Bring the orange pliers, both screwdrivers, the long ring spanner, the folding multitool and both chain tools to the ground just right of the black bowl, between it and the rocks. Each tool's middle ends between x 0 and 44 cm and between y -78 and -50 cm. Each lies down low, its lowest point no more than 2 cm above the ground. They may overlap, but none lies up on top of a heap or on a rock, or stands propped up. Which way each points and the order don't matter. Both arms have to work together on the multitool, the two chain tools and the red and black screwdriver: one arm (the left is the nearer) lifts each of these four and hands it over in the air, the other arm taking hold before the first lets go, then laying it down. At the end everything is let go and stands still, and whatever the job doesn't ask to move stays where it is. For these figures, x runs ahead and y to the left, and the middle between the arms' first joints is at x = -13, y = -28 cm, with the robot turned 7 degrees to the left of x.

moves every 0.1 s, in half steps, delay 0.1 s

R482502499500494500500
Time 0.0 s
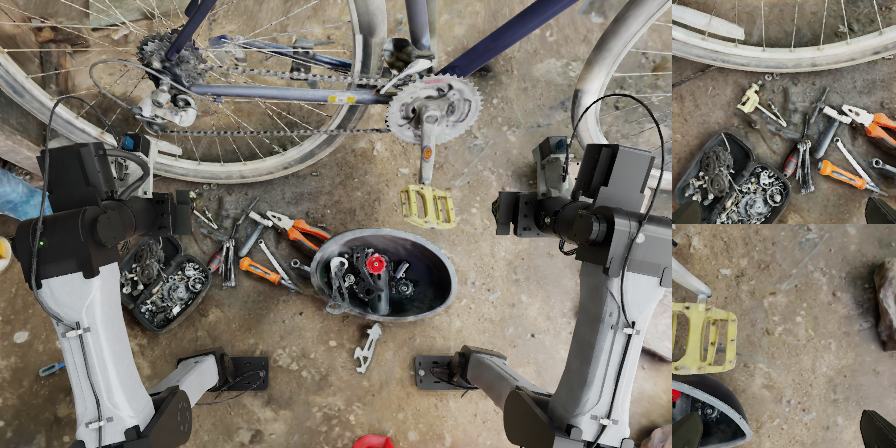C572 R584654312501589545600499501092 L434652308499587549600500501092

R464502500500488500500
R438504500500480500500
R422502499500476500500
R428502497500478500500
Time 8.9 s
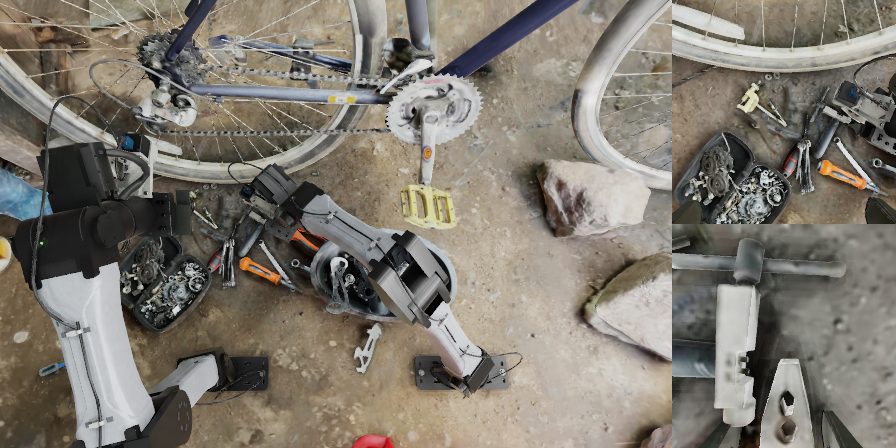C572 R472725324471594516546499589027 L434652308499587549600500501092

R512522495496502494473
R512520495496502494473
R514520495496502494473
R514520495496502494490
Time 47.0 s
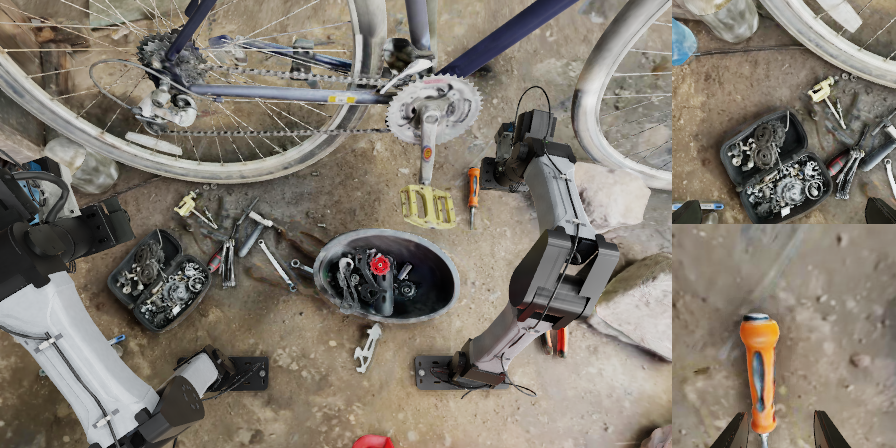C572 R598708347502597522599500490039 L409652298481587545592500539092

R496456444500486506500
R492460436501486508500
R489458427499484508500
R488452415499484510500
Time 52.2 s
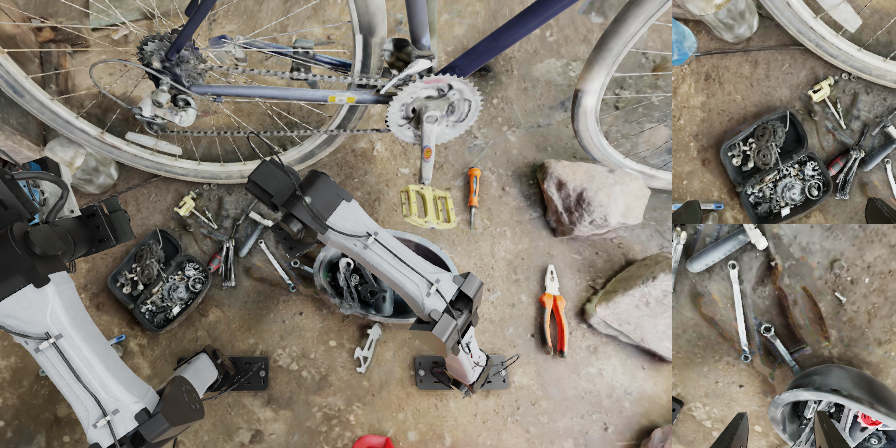C572 R487685303492600506582503557039 L409652298481587545592500539092

R438530496508502499500
R424538495508500501500
R437536490506500500500
R443544490506502498500
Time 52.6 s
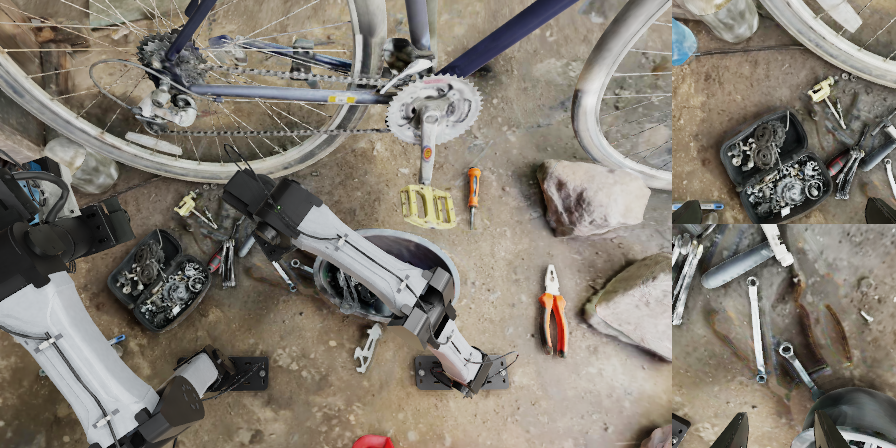C572 R478691302493599508581502558039 L409652298481587545592500539092

R441544492508502499500
R439546490508502499500
R457552487504502496500
R473550490504502494500
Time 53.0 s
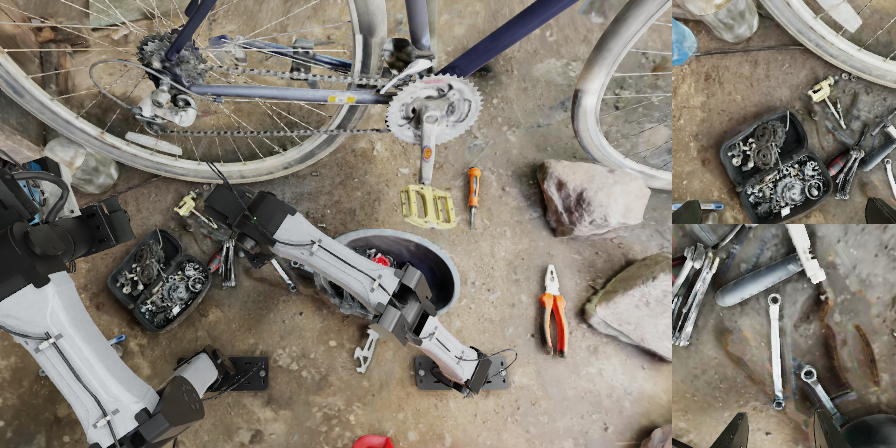C572 R470700301494599509581500559039 L409652298481587545592500539092

R486542495504504496500
R494538494502504494500
R499540488499502492500
R501534486499502492500
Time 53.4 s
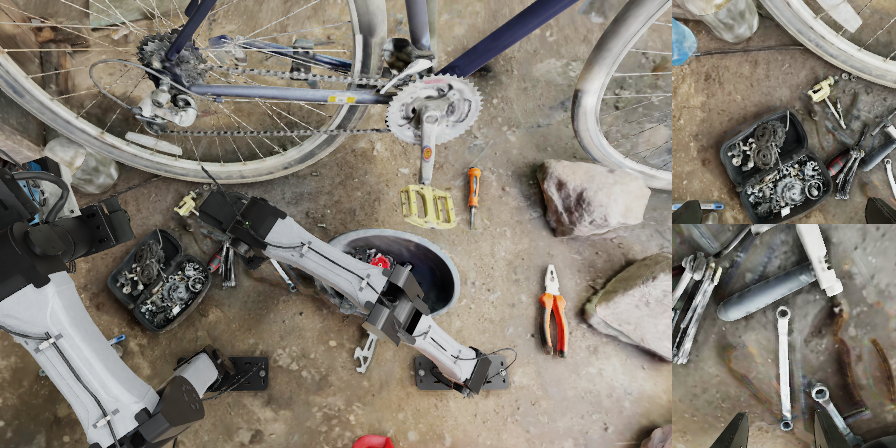C572 R468704302493599510582500558039 L409652298481587545592500539092

R499534486499502492500
R497534486498502494500
R495536486
R497536484498500494500
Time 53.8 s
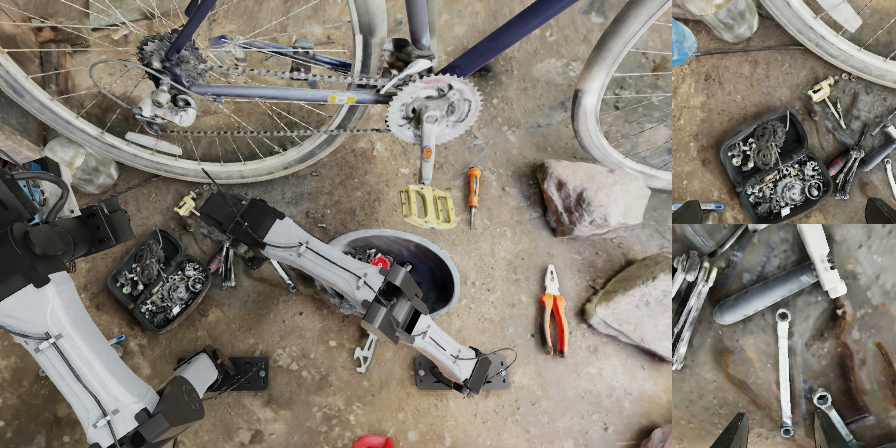C572 R467706303494599510582499558039 L409652298481587545592500539092

R499530488498500494500
R501524490498498494500
R501522490
R501518490
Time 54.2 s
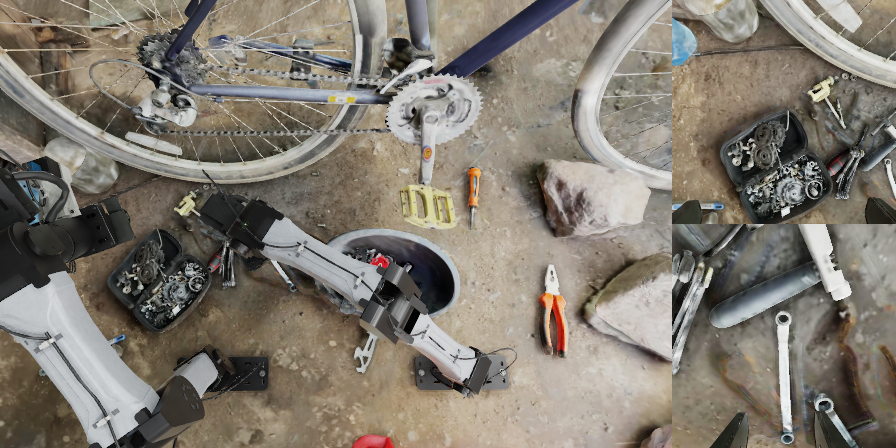C572 R467708303494599510582499558039 L409652298481587545592500539092

R501518490
R501518490
R501518490
R501518490
R501518490
R501518490
R501518490
R501518490
R501516490
R499510492
